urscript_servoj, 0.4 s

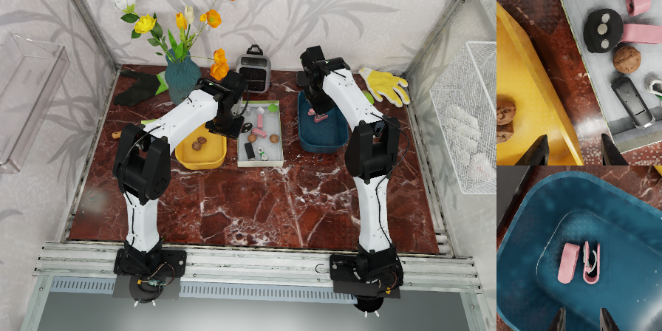R joints 21 135 127 -67 17 76, 507 -193 96, 32 -21 -93, -84 -51 -17, 28. L joints -29 115 96 -58 -3 -12, 386 102 99, 22 -7 -97, -29 -96 0, 41. Camera -130 27 891, 45 1 -89, 3 -100 1
servoj([0.3607, 2.3583, 2.2114, -1.1709, 0.2938, 1.3341]) # right
rq_move(178) # right
servoj([-0.5055, 2.0065, 1.6769, -1.0201, -0.0448, -0.2009]) # left
rq_move(143) # left

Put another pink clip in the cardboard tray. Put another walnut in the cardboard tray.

servoj([0.3607, 2.3751, 2.2320, -1.1872, 0.2938, 1.3318]) # right
rq_move(179) # right
servoj([-0.2763, 1.8537, 1.4641, -0.8968, 0.0720, 0.1788]) # left
rq_move(115) # left
